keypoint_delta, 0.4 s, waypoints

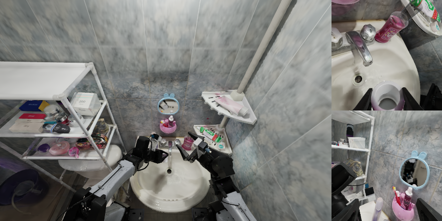R 96 530 333, -71 -18 68, 70 -19 69, 82. L 3 723 358, 72 59 38, 69 -55 -46, 42. Camera 867, 1 71 71, 100 -2 0

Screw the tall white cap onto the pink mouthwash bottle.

R481504499500463490508474497 L482452501487475541549435499
